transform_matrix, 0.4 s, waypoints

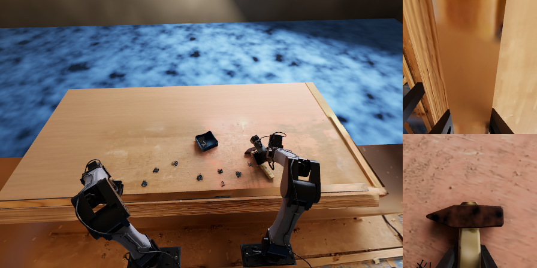R 456 -275 14, 51 23 -83, 42 -91 0, 26. L 245 426 22, -1 0 -100, 100 0 -1, 39. Camera -68 36 888, 62 -2 -78, -4 -100 -1
right matrix: 0.752 0.417 0.511 0.456 0.347 -0.909 0.230 -0.275 0.561 0.004 -0.828 0.014; gripper: 0.026
left matrix: -0.005 1.000 -0.012 0.245 1.000 0.005 -0.002 0.426 -0.002 -0.012 -1.000 0.022; gripper: 0.039

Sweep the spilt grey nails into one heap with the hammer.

right matrix: 0.762 0.244 0.600 0.458 0.192 -0.970 0.151 -0.202 0.618 0.001 -0.786 0.043
left matrix: -0.006 1.000 -0.013 0.245 1.000 0.006 -0.001 0.426 -0.001 -0.013 -1.000 0.022; gripper: 0.026
